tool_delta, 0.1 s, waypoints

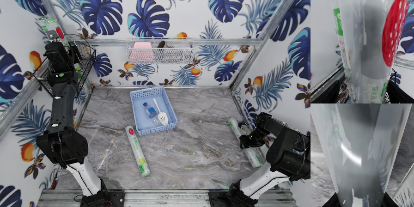R 537 787 318, 5 100 -5, 99 -4 13, 48. L -433 350 610, -47 3 88, 88 0 47, 75. Camera 808, 0 78 63, 100 0 0

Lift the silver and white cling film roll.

R500501500499500500458 L500500500499501500501
